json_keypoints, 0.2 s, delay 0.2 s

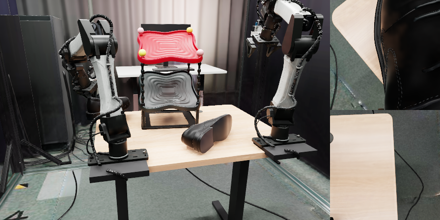R 277 -360 325, 51 -3 -86, -3 -100 1, 94. L 370 403 125, 36 -33 -88, -62 -78 4, 11. Camera -755 315 424, 93 -21 -31, -22 -98 0
{"right": {"points": [216.1, -356.6, 427.9, 279.0, -303.0, 323.9, 275.4, -416.9, 325.5]}, "left": {"points": [327.3, 441.9, 229.9, 360.4, 390.6, 125.5, 379.5, 414.5, 124.3]}}

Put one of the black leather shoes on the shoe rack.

{"right": {"points": [216.0, -356.6, 428.0, 278.9, -303.0, 324.0, 275.3, -416.9, 325.5]}, "left": {"points": [323.2, 438.1, 255.0, 364.4, 390.5, 152.4, 376.9, 406.1, 152.1]}}
